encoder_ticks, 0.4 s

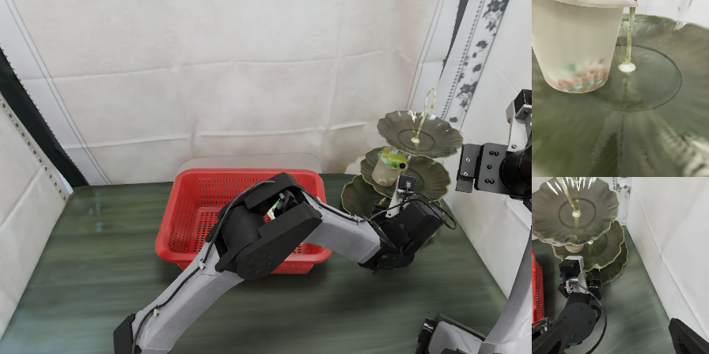R joints -33 47 79 -77 -11 -12, 177 -324 318, 67 -20 -71, -29 -96 0, 92. L joints -69 135 95 10 -46 -25, 329 -264 89, 89 -30 -35, -32 -95 1, 52. Camera -236 34 679, 76 -1 -65, -1 -100 0
1670,2587,2943,1170,1927,1913,92,1264,3588,3127,2164,1520,1768,52

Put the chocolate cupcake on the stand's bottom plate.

1670,2587,2943,1170,1927,1913,92,1275,3610,3135,2170,1551,1785,11
